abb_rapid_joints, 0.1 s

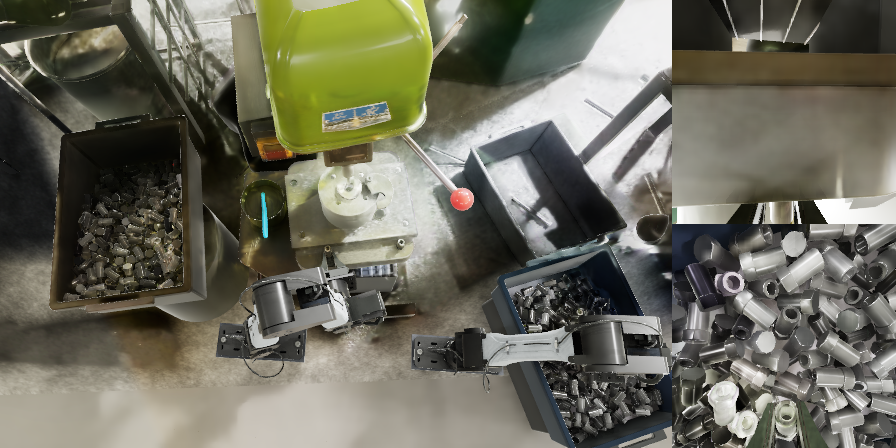R joints -88 125 57 -8 0 1, 11 -606 -101, 0 -24 -97, -100 -2 0, 16. L joints -71 106 24 0 -68 101, 216 83 13, 90 25 -36, -26 97 1, 20. Camera -93 14 1183, 32 5 -95, 6 -100 -3
T_ROB_R: MoveAbsJ [-88.1,125.5,56.9,-7.6,0.3,0.6], vmax, fine, tool0;
T_ROB_R: g_MoveTo 16.4;
T_ROB_L: MoveAbsJ [-71.2,105.5,24.4,0.2,-68.4,100.5], vmax, fine, tool0;
T_ROB_L: g_MoveTo 20.2;

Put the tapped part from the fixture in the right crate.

T_ROB_R: g_MoveTo 10.4;
T_ROB_L: MoveAbsJ [-70.9,105.9,25.5,0.2,-67.6,100.5], vmax, fine, tool0;
T_ROB_L: g_MoveTo 15.0;
